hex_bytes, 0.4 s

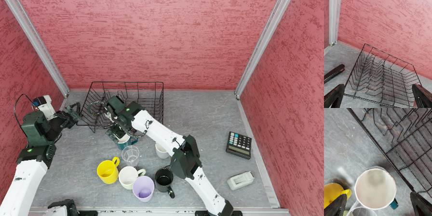R -187 726 450, -33 91 26, 62 -1 79, 98. L -386 586 468, 4 25 97, 89 -45 8, 99. Camera 879, 1 78 63, 100 -1 0

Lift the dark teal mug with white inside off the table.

7287BF9DC8017EA80001E800800800800800800000
